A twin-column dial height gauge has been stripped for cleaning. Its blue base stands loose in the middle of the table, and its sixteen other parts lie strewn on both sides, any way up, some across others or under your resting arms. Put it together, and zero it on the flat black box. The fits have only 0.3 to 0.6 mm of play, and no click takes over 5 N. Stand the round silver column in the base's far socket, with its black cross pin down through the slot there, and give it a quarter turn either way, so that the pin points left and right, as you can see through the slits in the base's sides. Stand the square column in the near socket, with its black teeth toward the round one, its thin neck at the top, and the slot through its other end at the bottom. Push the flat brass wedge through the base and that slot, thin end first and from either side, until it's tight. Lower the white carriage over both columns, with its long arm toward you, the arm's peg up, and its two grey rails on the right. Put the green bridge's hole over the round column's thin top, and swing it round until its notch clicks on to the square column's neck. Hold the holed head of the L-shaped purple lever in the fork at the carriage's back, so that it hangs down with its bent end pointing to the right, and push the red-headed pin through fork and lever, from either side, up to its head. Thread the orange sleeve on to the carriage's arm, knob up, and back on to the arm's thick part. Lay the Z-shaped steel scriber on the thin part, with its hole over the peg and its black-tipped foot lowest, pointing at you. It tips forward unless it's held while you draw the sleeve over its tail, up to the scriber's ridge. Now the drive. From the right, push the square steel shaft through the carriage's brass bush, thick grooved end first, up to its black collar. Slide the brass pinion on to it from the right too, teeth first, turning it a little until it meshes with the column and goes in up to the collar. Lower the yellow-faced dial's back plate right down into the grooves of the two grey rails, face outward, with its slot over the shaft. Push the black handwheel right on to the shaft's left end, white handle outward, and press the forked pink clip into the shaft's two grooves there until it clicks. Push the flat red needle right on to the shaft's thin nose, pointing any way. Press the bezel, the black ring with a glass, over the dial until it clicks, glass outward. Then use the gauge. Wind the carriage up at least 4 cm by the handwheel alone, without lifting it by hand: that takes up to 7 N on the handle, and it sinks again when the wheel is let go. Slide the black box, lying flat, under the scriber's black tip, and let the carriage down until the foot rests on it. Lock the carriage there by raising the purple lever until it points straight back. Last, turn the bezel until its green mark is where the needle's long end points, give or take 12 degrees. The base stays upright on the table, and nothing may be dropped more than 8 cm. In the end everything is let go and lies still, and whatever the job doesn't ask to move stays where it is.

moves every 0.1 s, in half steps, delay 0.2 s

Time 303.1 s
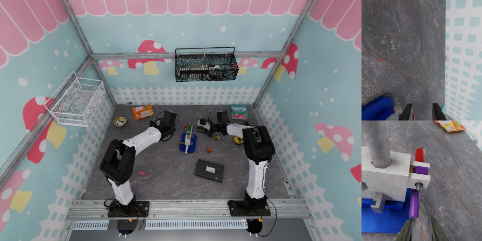C551 R526706392417551523514478597023 L485689397506563577513423562023

L522458468509516538500
L526448475513518534500
L526444478513518531500
L535440475513520531500
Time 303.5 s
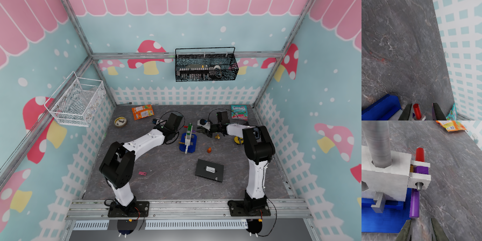C551 R526706392417551523514478597023 L492686392505561579531424556023

L540440473516522532500
L526446478513516529500
L528452474515516530500
L530448474515516530500
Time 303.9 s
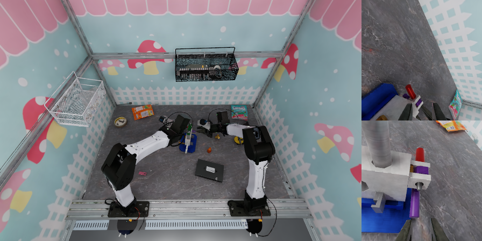C551 R526706392417551523514478597023 L503682388510557582547425546023

L519454479515512527500
L528454474515514527506
L531458471515514530506
L522458477515512527500
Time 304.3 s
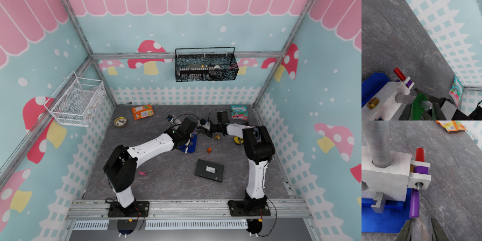C551 R526706392417551523514478597023 L512677383515553584558427536025

L533468471515516530500
L535484470515516536500
L543502470514518541500
L547516472513518543500
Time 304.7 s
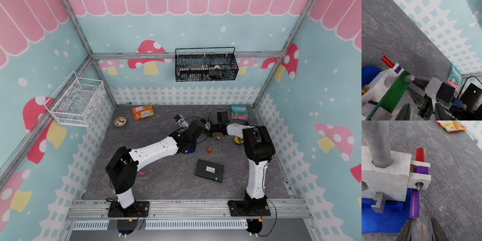C551 R526706392417551523514478597023 L521674377519549585569432525028

L523512484512512536500
L514520489510510534505
L516524491512510536505
L512524492510508531500
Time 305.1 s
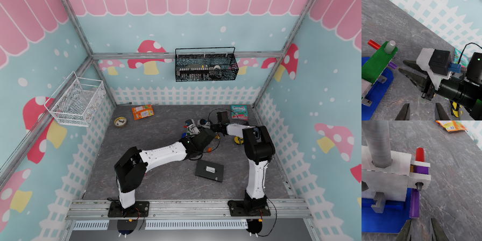C551 R526706392417551523514478597023 L531680371522550584581443513030

L517538486509510536500
L517540484510510537500
L512532489510508534500
L513538485509510536500
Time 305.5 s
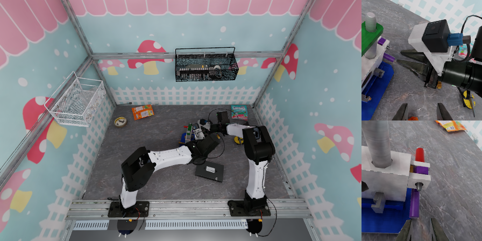C551 R526706392417551524514477596023 L537688368521551583589455505033

L513540482512512536500
L510530488512510533500
L510536482512510533500
L506536483510510534500
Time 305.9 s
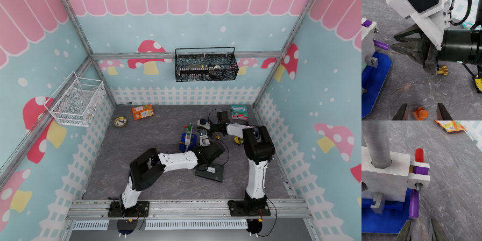C551 R526706392417551524514477596023 L543698363522553582595468496033

L503534483512508533500
L496518493511504526500
L492512497511502523500
L489506500511502520500
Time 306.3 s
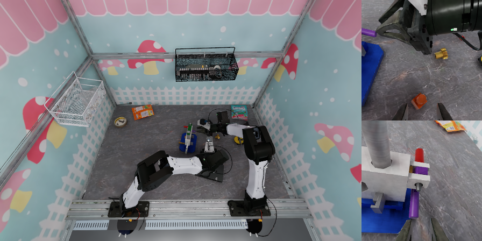C551 R526706392417551524514477596023 L546706358521554582597480488033

L489508500511502520500
L489510497508502520500
L484510498508500520500
L483508500507498519500
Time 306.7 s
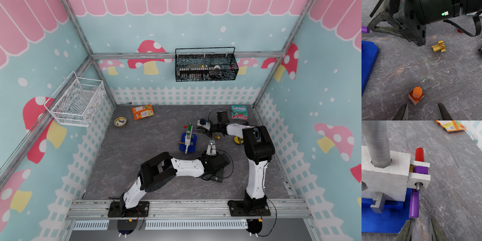C551 R526706392417551523514478597023 L548709357522553582598485483033

L483508502508498517500
L484506501508498517500
L483504502508498517500
L483498505507498513500
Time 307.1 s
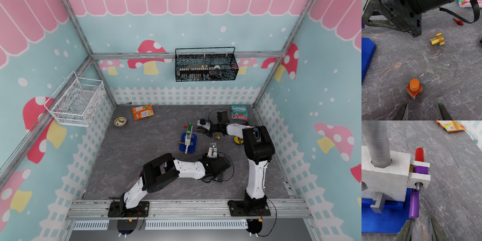C551 R526706392417551523514478597023 L549712355521553582598490481033

L481492509505496511500
L480490511507496510500
L480490511507496510500
L480490511507496510500
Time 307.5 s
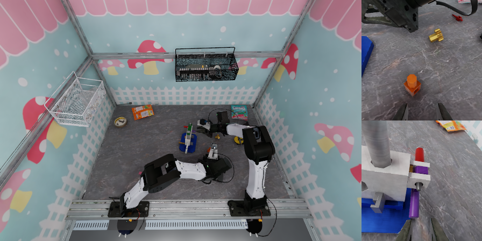C551 R526706392417551523514478597023 L549713354521553582598492480033

L477490511505494509500
L479492509505494509500
L483494505503496506500
L487496501
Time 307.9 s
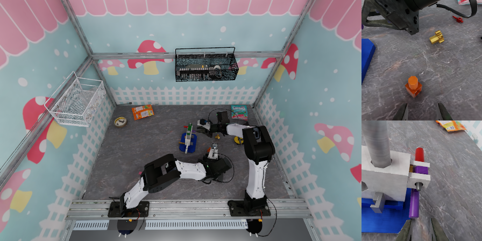C551 R526706392417551523514478597023 L548712355519552583598494481033

L492498500
L493496498
L496496498
L499492499
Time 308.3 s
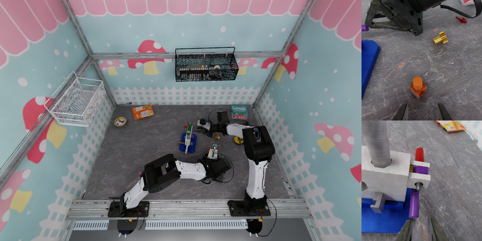C551 R526706392417551523514478597023 L547713355517552584598497481033

L501490501
L503488500
L503488500
L503490500
L503496500
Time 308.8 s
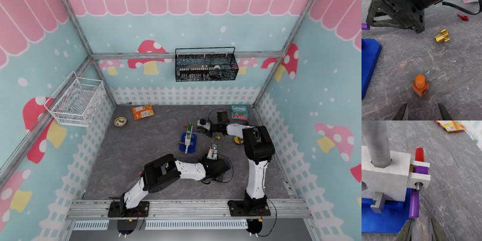C551 R526706392417551523514478597023 L547713355517552584598497481033

hold
hold
hold
L500508514499498501500
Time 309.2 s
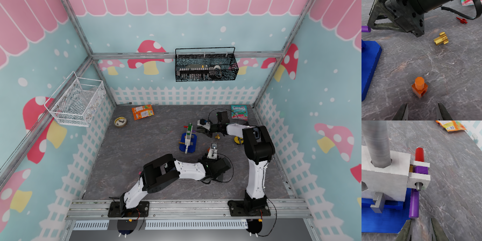C551 R526706392417551523514478597023 L547712355518552584598496481033

L498512527500496503500
L498516530
L501518533
L505526528
L511530526
L512530522
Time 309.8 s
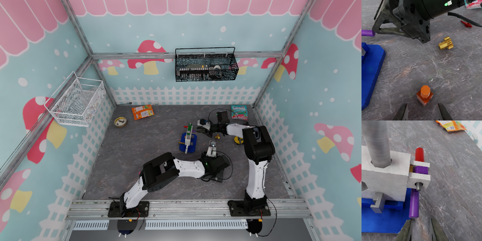C551 R526706392417551523514478597023 L545711359516551584599497484033

L514530520
L514528520
L514528523
L514528523
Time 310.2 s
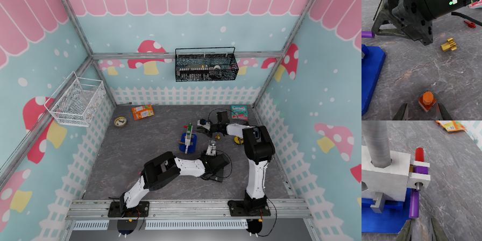C551 R526706392417551523514478597023 L545712361515551585599497484033

L512528519
L514524512
L513524507
L513522507
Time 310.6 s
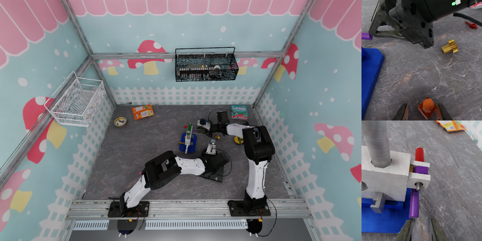C551 R526706392417551523514478597023 L546713363515551585599498484033

L513522507
L508520506
L504514504
L501504504
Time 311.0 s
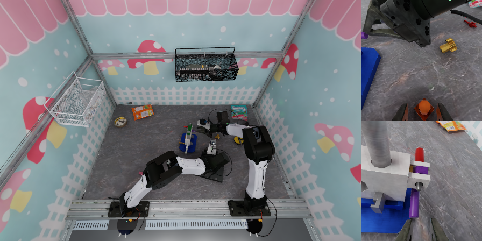C551 R526706392417551523514478597023 L547715363515552584599498483033

L503498503
hold
hold
hold
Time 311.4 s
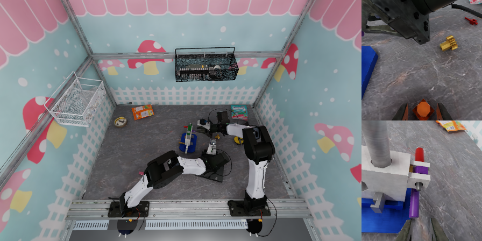C551 R526706392417551523514478597023 L547716364516552584599497483033

L499502499500498500467
L499500499500498500467
L499502499500498500487
L497502500499498501490
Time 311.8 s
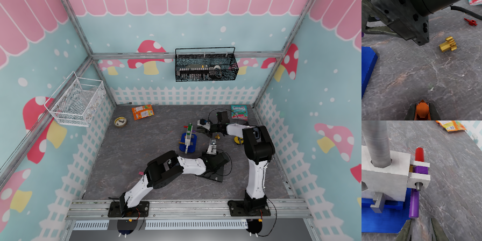C551 R526706392417551523514478596023 L547716364516552584599497483012

L496502498499498501490
L496500498499500501490
L496502498
hold
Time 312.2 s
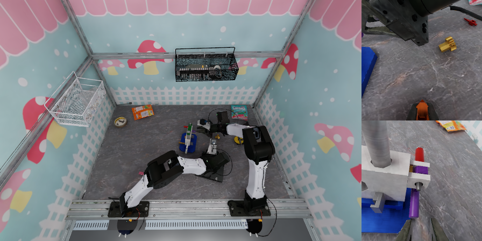C551 R526706392417551524514478596023 L547716364516552584599497483011

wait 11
R504496493490502501500 L496478498
R509494489479504501500 L496454498
R512494481470506501500 L485432495494504500490
R512494475465508500500 L476410495490508493490
R511498465459508500500 L459402489485514487490
R508498459456506500500 L447408482481518482490
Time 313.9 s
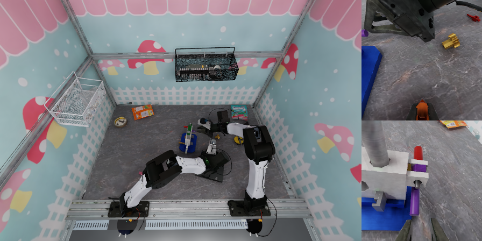C551 R527706392418554521516486598023 L544712362515556582598500482011

R507492466465504500500 L461436482483518485490
R504490463465504500500 L464456474482522487490
R503494456462504500500 L464466465479528487490
R500494456465504500500 L460472464481528488490
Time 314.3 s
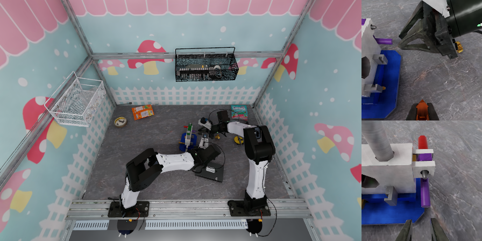C551 R528707389420558514518502598023 L535701360523562575597491477011

R500492453462504500500 L459460462484532483490
R499492449459504500500 L463460458486536480490
R498488455463504499500 L471468458489534483490
R499490446458504499500 L476472457495540480490
